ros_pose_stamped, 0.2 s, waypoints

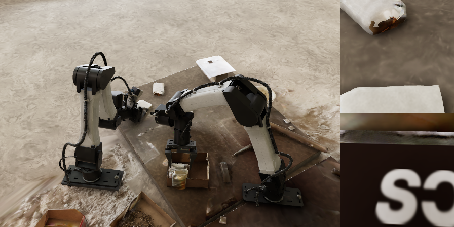R 55 4 51, -52 -3 -85, 5 -100 0, 65. L 385 212 12, 78 -49 -39, -53 -85 0, 56. Camera -579 -34 919, 72 9 -69, 12 -99 0
right_pose: {position: {x: 0.0554, y: 0.0045, z: 0.0505}, orientation: {x: 0.962, y: 0.024, z: -0.271, w: 0.009}}
right_gripper: {position: 0.0649}
left_pose: {position: {x: 0.3851, y: 0.2122, z: 0.0118}, orientation: {x: 0.802, y: -0.231, z: 0.529, w: 0.152}}
left_gripper: {position: 0.0558}

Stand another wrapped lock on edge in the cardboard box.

right_pose: {position: {x: 0.0585, y: 0.0055, z: 0.0514}, orientation: {x: 0.964, y: 0.030, z: -0.264, w: 0.009}}
right_gripper: {position: 0.0620}
left_pose: {position: {x: 0.3844, y: 0.2125, z: 0.0143}, orientation: {x: 0.807, y: -0.229, z: 0.522, w: 0.152}}
left_gripper: {position: 0.0296}
